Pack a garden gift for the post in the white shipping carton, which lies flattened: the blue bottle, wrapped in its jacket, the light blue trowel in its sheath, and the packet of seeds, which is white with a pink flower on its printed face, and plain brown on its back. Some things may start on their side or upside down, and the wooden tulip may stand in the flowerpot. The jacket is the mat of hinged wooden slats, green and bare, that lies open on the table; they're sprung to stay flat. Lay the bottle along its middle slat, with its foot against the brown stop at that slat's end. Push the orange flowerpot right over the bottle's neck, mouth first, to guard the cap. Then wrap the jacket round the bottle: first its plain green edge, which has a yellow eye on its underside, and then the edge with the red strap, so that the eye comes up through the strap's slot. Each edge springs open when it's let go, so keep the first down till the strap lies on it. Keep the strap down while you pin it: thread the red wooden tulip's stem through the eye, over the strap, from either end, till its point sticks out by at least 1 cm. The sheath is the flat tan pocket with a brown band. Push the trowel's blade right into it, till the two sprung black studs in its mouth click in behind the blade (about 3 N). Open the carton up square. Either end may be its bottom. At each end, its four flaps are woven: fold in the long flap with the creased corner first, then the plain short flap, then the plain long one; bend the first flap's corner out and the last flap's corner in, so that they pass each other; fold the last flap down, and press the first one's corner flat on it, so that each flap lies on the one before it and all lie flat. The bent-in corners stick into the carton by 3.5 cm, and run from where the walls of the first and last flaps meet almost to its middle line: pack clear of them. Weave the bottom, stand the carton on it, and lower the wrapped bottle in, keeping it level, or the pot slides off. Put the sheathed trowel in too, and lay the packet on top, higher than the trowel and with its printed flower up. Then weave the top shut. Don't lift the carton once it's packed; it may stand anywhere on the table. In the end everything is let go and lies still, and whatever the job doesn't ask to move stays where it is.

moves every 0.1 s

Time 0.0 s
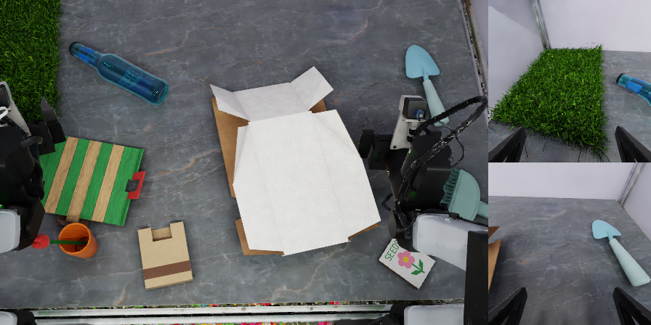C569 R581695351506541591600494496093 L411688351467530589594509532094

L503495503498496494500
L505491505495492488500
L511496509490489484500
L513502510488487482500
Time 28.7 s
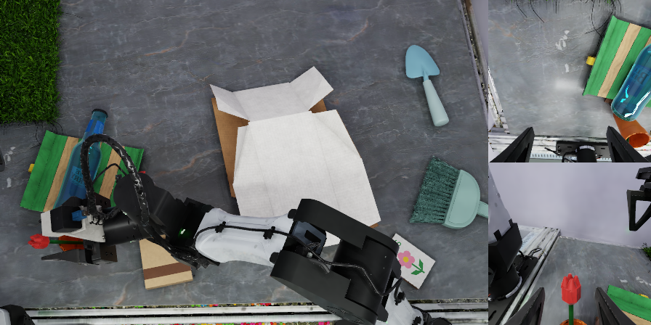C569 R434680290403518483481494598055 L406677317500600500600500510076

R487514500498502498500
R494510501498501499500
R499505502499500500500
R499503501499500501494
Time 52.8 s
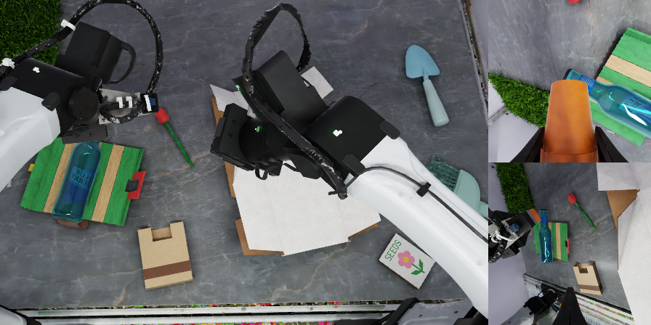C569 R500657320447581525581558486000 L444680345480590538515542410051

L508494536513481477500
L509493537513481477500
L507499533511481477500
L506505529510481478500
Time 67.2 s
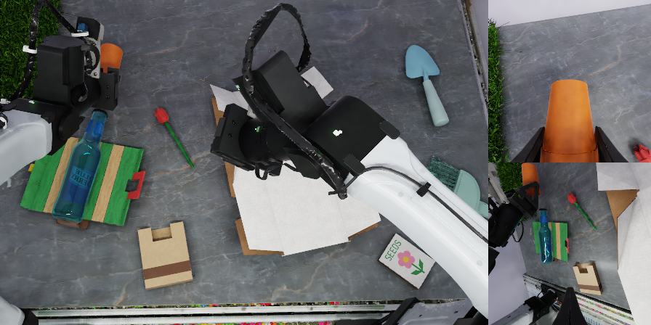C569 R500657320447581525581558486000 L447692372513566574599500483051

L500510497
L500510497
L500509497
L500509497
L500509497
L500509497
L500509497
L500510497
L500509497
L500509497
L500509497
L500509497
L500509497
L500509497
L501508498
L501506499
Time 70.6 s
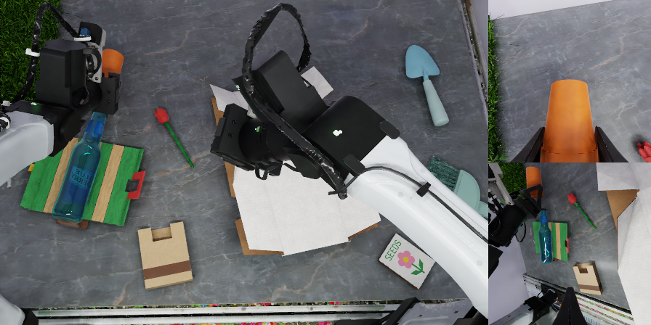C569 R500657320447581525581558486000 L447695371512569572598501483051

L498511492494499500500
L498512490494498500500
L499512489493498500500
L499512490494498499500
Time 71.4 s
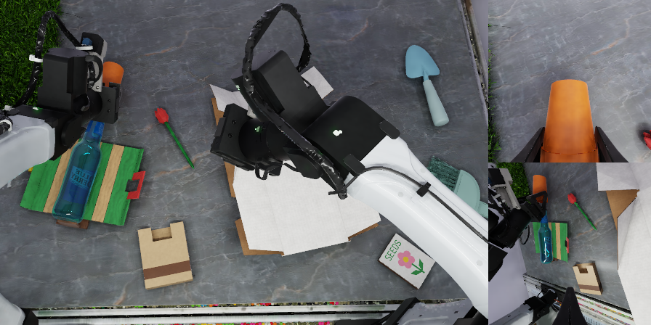C569 R500657320447581525581558486000 L446701366512573567599500483051

L499501491
L500494496
L500492498
L499492498
L499492498
L499492498
L500492498
L500492498
L500492498
L500492499
L500492499
L500491499
L500491499
L500491499
L499491499
L499491499
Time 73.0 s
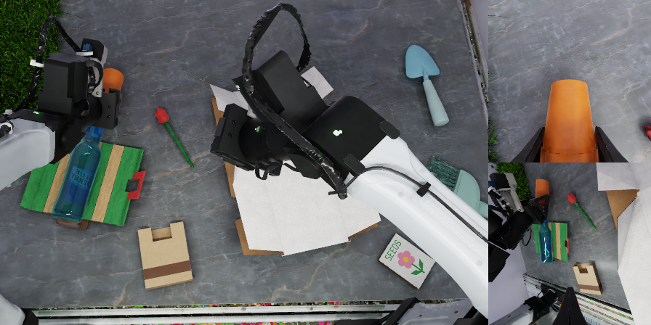C569 R500657320447581525581558486000 L446702365512574566599500483051

L500492499
L500494499
L499495493
L497495487
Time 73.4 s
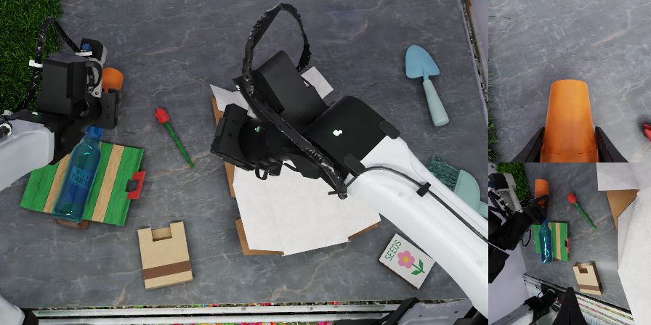C569 R500657320447581525581558486000 L446702364512574566599500483051

L497494482
L497492483
L497491485
L497493485
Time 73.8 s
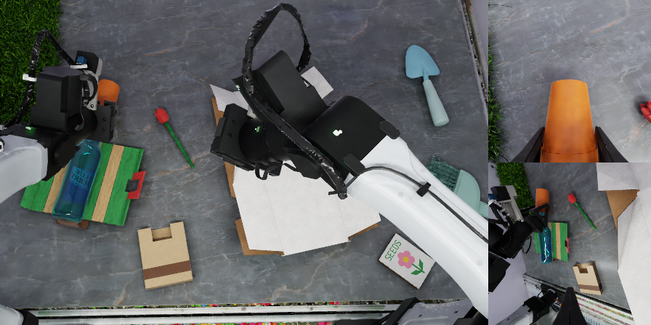C569 R500657320447581525581558486000 L444701358512575565599500483051

L497494483
L497494481
L497494481
L498493484
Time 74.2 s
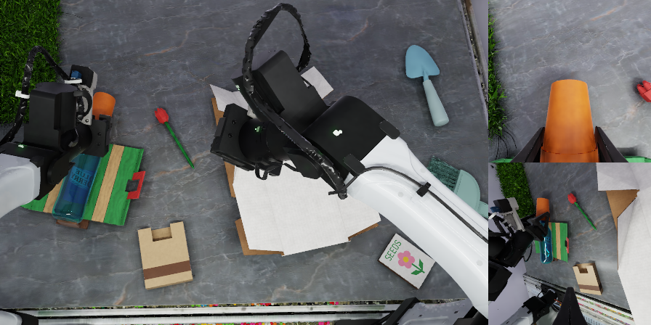C569 R500657320447581525581558486000 L443701351512575565599499483051

L498494488
L499495491
L499496492
L500497493
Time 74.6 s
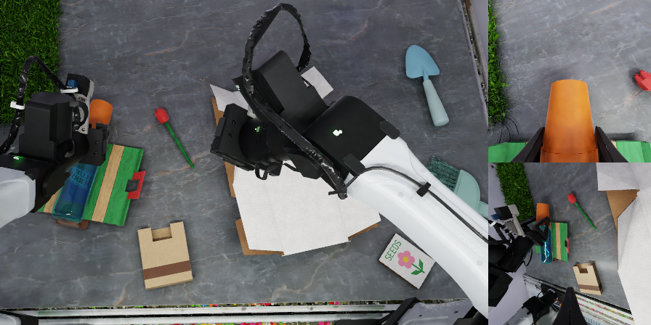C569 R500657320447581525581558486000 L442701347512575566599499483051

L500496493
L500496493
L500497492
L500497495
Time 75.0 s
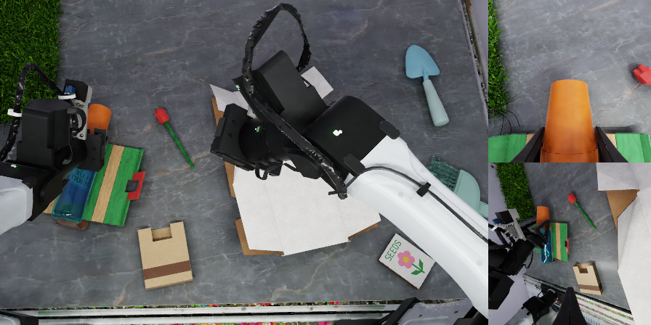C569 R500657320447581525581558486000 L442701345512574566599499483051

L500496497
L501497499
L501497499
L501497499
L501496499
L501496499
L501497499
L501497499
L501497499
L501497499
L501496499
L500497500
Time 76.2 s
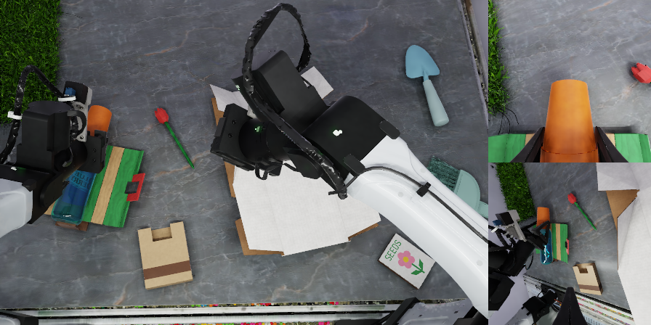C569 R500657320447581525581558486000 L442701344512574566599499483051

L499497500
L499497501
L499497501
R501504485 L499497501500499500519
R503507471501501501500 L499497501500499500519
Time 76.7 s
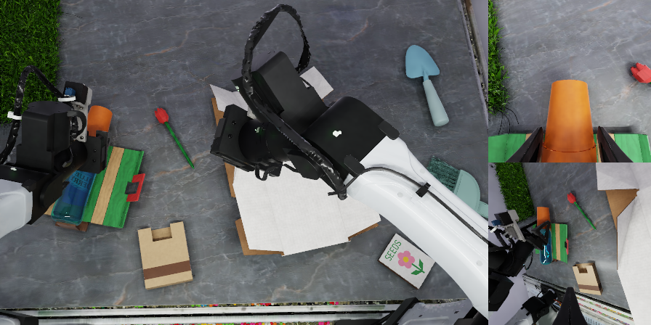C569 R500659319447581525581557486000 L442701344512573567599499483063

R505509460 L499497501500499501513
R498509461503502503500 L499488497
R489510470504503505500 L498477494500499501500
R482518475503504504500 L497466492
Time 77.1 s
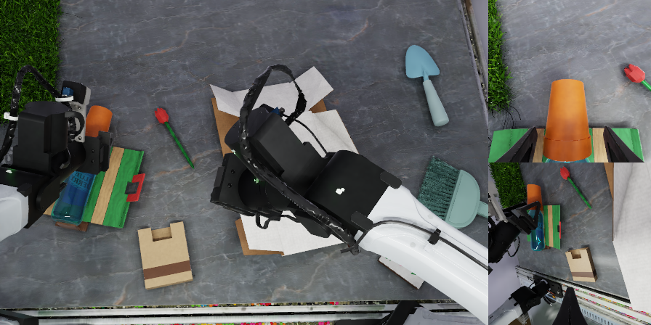C569 R500663306447582523582556488000 L443698343513573567599498483069

R478525482502505503500 L497465491
R475526488502505503500 L497471488497500501500
R473527492502505503500 L497479484495501500500
R478523497501505503500 L497489485494501501500
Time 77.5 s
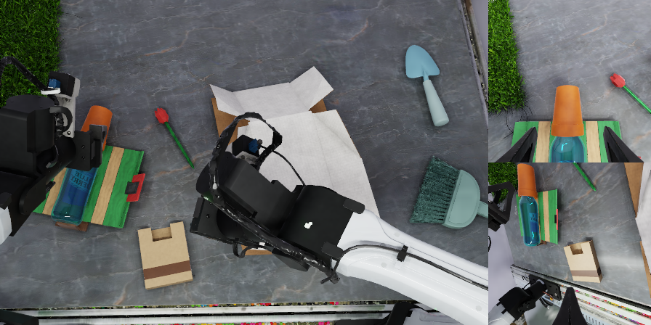C569 R492673298447582523582556488000 L442685340514570570599498483069

R477526499501505502500 L494498489490502499495
R475528502501505502500 L492506492486503497495
R470533501501504501500 L491509494483505495490
R477528501500503501500 L493511495484505496492
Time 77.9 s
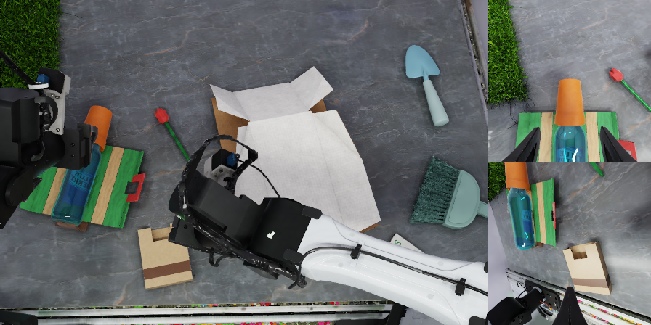C569 R486681297448582524582556487000 L440683338516574565598494483062

R474523506501503503500 L491514490483507495490
R469518512502503505500 L487514487482508494490
R461520515503503505500 L482513486481507493490
R468512511503502505500 L489511488485507495494
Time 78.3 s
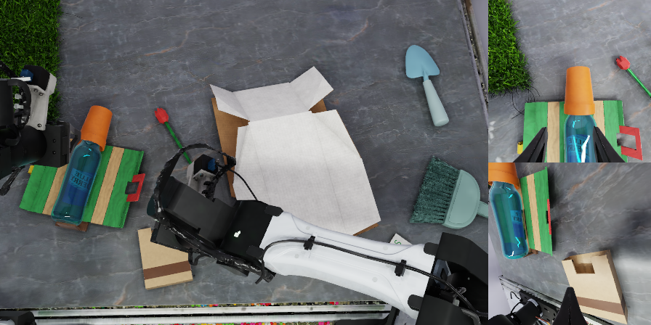C569 R477692299449583524582555485000 L434686337522582553597485482046

R469507518503501506500 L489510485485508493490
R472507525502500506500 L485509482484509492490
R469514532501499505500 L477508482483508491490
R479513525500499504500 L485507485487508493495
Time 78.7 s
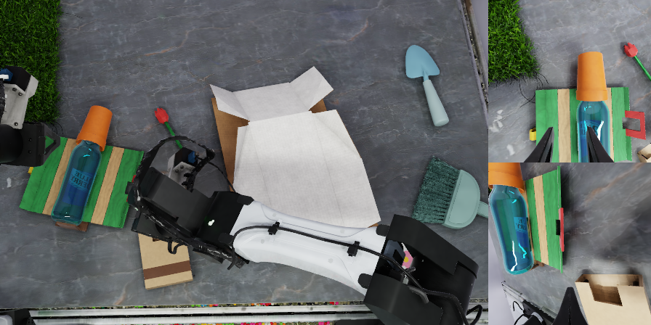C569 R469697305447581524581557485000 L427687334528586542596478482033

R491520514500499502500 L485508480485510491490
R498526504500498501500 L480509477483510489490
R501528501500498500500 L478508479483509488491
R503521500500500499500 L476510475482509487490
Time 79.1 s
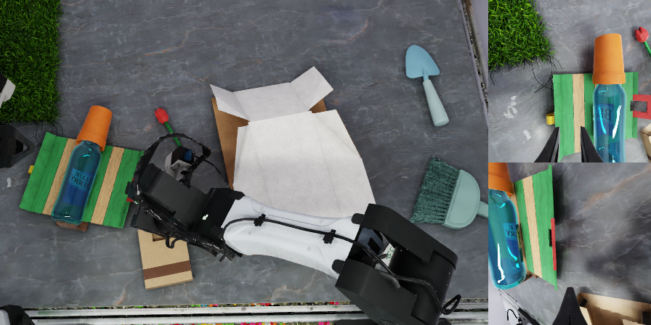C569 R468704307447581523581557486000 L418689331535589530593469481019

R500505502 L477511471480511485490
R497494503 L484509475483510486492
R497494503 L482512473481510487494
R497494503 L484513469478511487495
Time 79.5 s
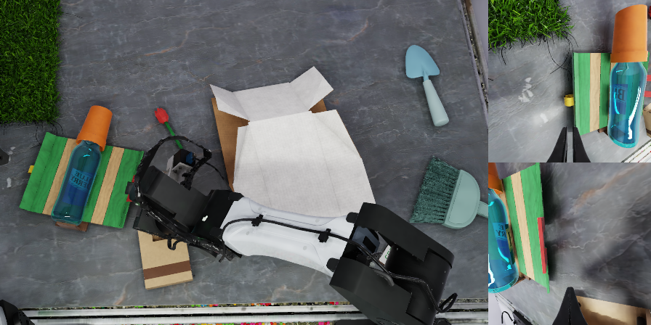C569 R469705307448582523581556486000 L408693327543589516589460481004

R497494503 L488510473481509489495
R497494503 L489514473479508487500
R498495503 L495514472476509485500
R499496502 L499519478480508487500
